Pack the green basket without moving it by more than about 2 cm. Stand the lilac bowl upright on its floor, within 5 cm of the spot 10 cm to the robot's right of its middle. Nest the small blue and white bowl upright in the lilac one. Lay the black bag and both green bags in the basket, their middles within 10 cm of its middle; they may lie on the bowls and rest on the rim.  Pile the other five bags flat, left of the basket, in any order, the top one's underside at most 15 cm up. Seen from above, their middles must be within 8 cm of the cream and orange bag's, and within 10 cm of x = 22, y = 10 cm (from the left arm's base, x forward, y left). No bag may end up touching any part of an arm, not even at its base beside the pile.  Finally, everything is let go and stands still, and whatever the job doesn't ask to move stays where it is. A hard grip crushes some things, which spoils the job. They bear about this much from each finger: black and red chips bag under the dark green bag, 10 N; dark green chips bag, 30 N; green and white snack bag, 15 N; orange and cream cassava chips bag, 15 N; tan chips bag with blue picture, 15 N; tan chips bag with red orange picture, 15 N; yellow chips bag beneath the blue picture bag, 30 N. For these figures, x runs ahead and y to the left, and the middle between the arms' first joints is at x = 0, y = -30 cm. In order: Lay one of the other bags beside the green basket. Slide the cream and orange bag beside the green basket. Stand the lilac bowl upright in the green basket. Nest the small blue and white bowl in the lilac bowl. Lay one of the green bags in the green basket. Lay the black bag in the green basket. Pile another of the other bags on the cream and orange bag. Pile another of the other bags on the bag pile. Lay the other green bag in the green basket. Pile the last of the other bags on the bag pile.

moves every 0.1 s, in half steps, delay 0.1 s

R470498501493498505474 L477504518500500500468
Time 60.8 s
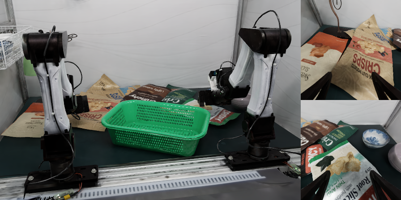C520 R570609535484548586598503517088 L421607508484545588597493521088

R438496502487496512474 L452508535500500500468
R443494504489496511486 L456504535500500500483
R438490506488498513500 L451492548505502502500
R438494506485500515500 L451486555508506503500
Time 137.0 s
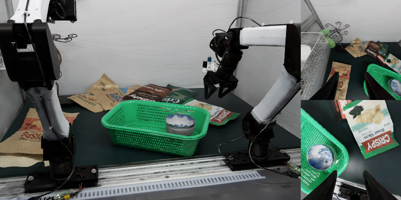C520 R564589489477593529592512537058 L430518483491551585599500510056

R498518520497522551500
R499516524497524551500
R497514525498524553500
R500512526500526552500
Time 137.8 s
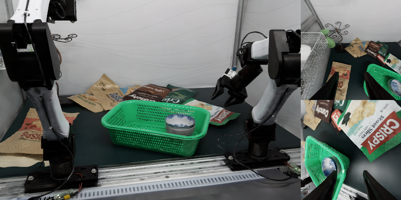C520 R570595493450579537585552503058 L430518483491551585599500510056

R506510526501528554500
R514510529500528552500
R523510534500528552500
R537514543500528552500
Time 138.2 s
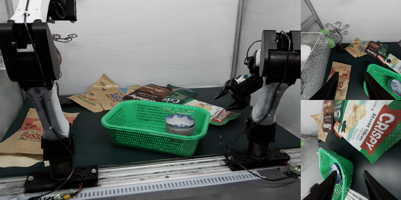C520 R574598495442568545570570486058 L430518483491551585599500510056

R550516547502528551500
R557518550505526548500
R562516550508522544500
R550510542509516537500
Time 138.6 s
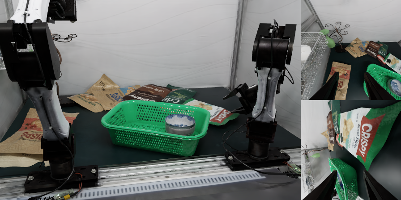C520 R583603501437556553548582470058 L430518483491551585599500510056

R539516538511512528500
R530516535515508520500
R526522531513506516500
R523522523512506514500
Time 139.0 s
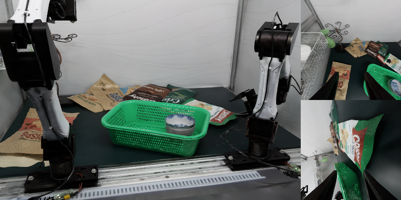C520 R589608506435549558535587465058 L430518483491551585599500510056

R515520515511504511500
R508516510512502508500
R502518504510500509500
R497520499508500508500
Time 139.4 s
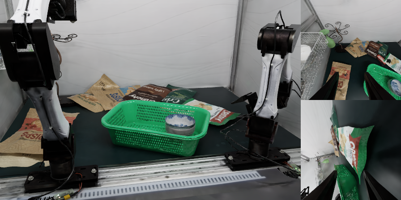C520 R592611508435546561532589467058 L430518483491551585599500510056

R497522497506500508500
R497520497506500508500
R497520497504500509500
R497514497504500509500
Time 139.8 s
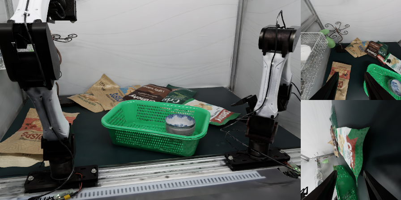C520 R592614509435546561532589467058 L430518483491551585599500510056

R496510495506500508500
R494506496506500508500
R493506494504500509500
R493504494502500510500
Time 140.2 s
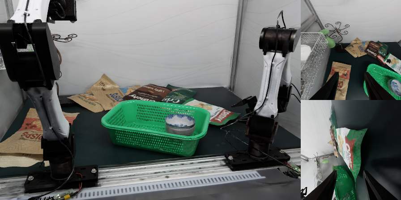C520 R592615509436545562532589468058 L430518483491551585599500510056

R492504492502500510500
R492504492502500510500
R492504492502500510500
R492504492502500510500
R492504492504498509500
R492504492504498509500
R492504492504498509500
R492504492503498507500
R492504492503498507500
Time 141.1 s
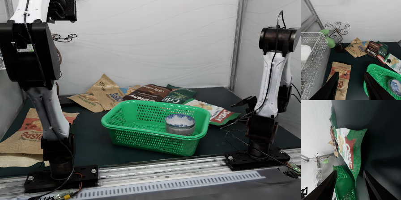C520 R592615509435545562531589468058 L430518483491551585599500510056

R495504493503500507500
R495504493502500506500
R495504493502500506500
R496504495
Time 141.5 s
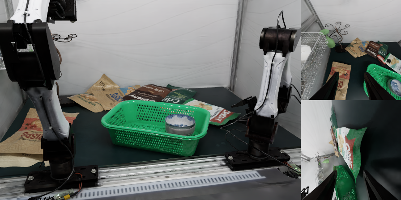C520 R592615509435544562531590468058 L430518483491551585599500510056

R496504495
R496502495
R496504495502500506500
R496504495
R496504495502500506500
R496504495502500506500
R496504495502500506500
R496502495
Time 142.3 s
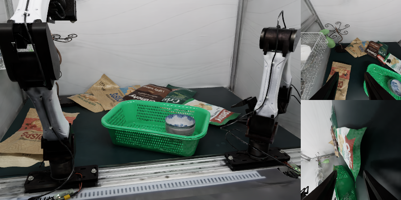C520 R592616509435544562530590468058 L430518483491551585599500510056

hold
hold
R498506496
R498512496
R499514498
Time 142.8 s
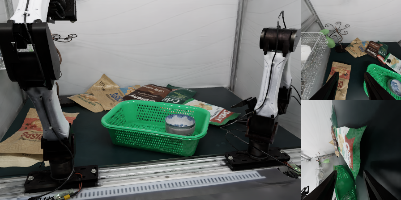C520 R592616509434543562529590469058 L430518483491551585599500510056

R500516500
R500516500
R500514500
R498516501
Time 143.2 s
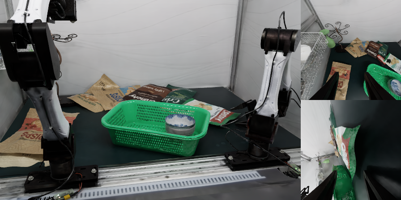C520 R592619508434543562529590468058 L430518483491551585599500510056

R500516500
R500514500
R499516498
R499522498
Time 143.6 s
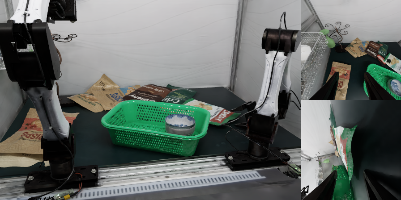C520 R591620509434541562528591470058 L430518483491551585599500510056

R500524496
R500500500500500500500
R500500500500500500500
hold
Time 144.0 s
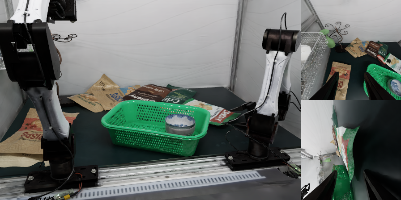C520 R591620509432538563527592473058 L430518483491551585599500510056

hold
R492506506
R486508512
R479508517
R475510523
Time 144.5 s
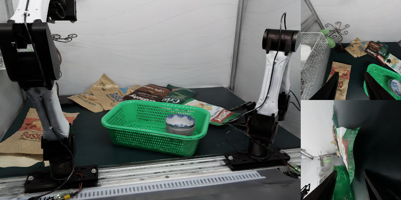C520 R590620510432537564526593473058 L430518483491551585599500510056

R478510524
R480510525
R479508528497504497500
R474508532497504497500
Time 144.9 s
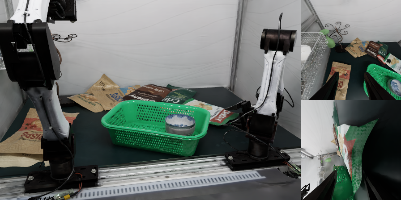C520 R586620513431537563526593474058 L430518483491551585599500510056

R473508535497506497500
R477506533498506496500
R484506530498508496500
R496506521498508494500
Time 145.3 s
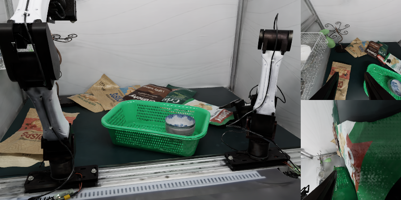C520 R581620517430537562526593474058 L430518483491551585599500510056

R502506514498506496500
R504502509505504496495
R503496507510502498495
R500488506519500499494
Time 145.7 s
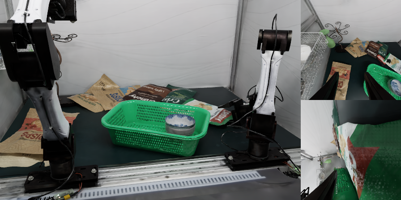C520 R580620518431537563525593473056 L430518483491551585599500510056

R500480506526498500494
R499476507527496502494
R501474508527496502494
R504476509522498500494
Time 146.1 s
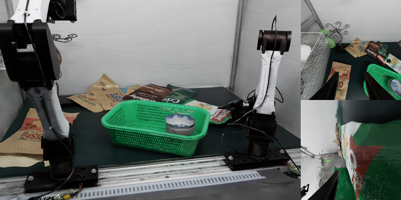C520 R580619518430531565525595481047 L430518483491551585599500510056

R503482507517498499494
R502486506513498499494
R502492504508498499494
R502494504506500500494
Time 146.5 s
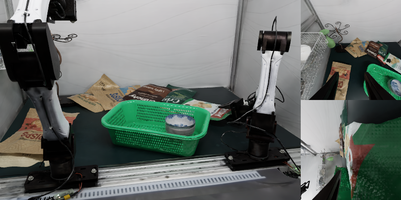C520 R580617519430527566524596487038 L430518483491551585599500510056

R502496504504500498494
R502496504
R501498502
R501498502
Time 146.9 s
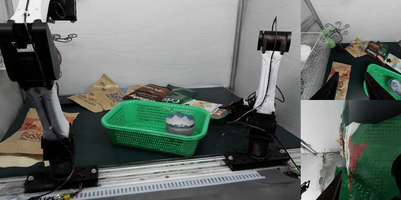C520 R580616519430527566524596487032 L430518483491551585599500510056

R501496502
R501498502
R501496502504500498482
R501496502504500498482
R501498502504500498490
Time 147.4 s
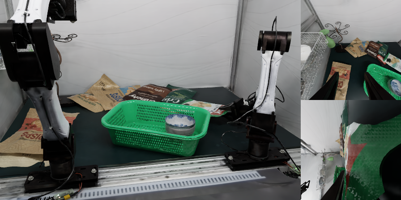C520 R580616519430527566524596487019 L430518483491551585599500510056

R502498504
R501498502
R502496504
R501496502
R502496504
R502498504
R501498502
R501496502
R501498502
R501498502
R502496504
R498470501
R495442498
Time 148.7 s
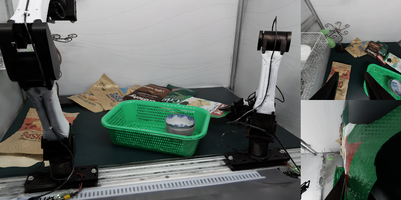C520 R580616519430527566524596487015 L430518483491551585599500510056

R492408490
R488390486
R480384472
R476382462489502505500
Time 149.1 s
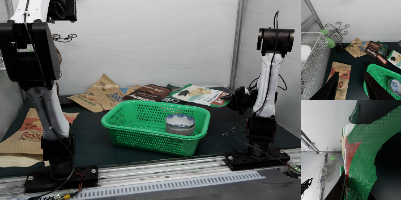C520 R579601518430524568527596494015 L430518483491551585599500510056

R471378456487500505500
R465378452484500504500
R450396436481498501500
R438410424478496498500
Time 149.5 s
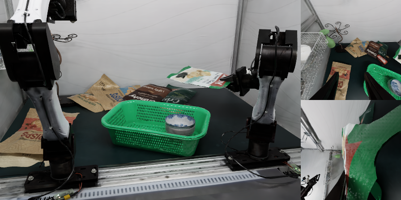C520 R575578511430522568528596497015 L430518483491551585599500510056

R436444423477496497500
R440468427476496495500
R447486435477498492500
R464492454482502492500
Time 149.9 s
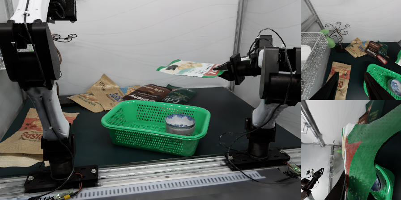C520 R563566499426528561530595493015 L430518483491551585599500510056

R465488456489502489500
R460488456491502489500
R450486447494500485500
R465480462497504488500
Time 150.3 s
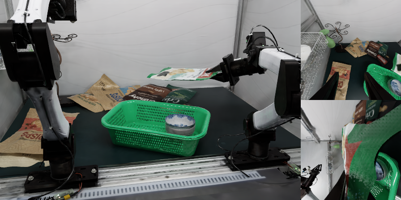C520 R554567489423535553534593488015 L430518483491551585599500510056

R467490472498504486500
R463500478496504484500
R447506470495500483500
R463496485501506487500
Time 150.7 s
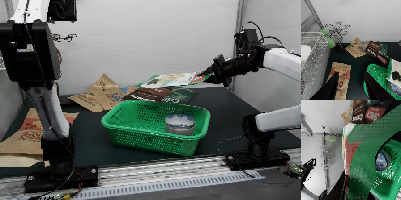C520 R545568479422544544543590487015 L430518483491551585599500510056

R466502501503508486500
R462512513502508484500
R447522507501500482500
R455506512504500490500
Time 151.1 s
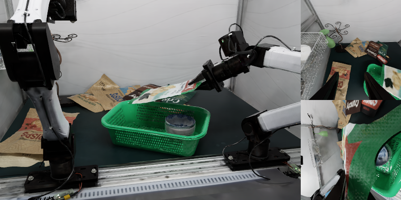C520 R537574473424555535554583485015 L430518483491551585599500510056

R454504519508502494500
R447508520509500496500
R438514513509494496500
R452504515509498501500
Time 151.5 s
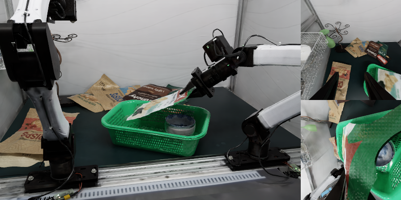C520 R530582471428564527563576485015 L430518483491551585599500510056

R463508522510502502500
R472508520511504506500
R471514519510502504500
R475512517510502504500
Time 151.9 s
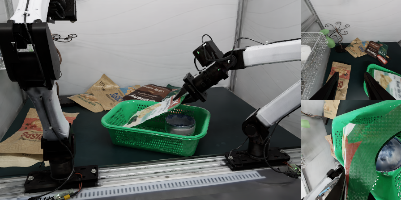C520 R525588472430568524566574486015 L430518483491551585599500510056

R477504518511504506500
R480498519512504508500
R483500518512504508500
R483500518511504506500
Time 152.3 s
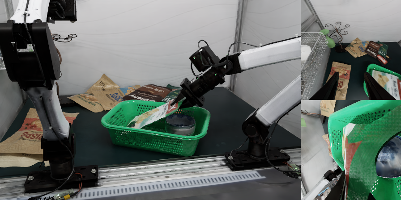C520 R523592472431568523567573486015 L430518483491551585599500510056

R485500517511504506500
R483500518511504506500
R485498517509504507500
R486494514509504507500
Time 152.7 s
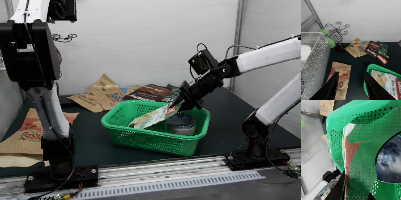C520 R522594472431568523567573486015 L430518483491551585599500510056

R488488513509504507500
R488486513509504507500
R490486513509504507500
R490486513509504505500
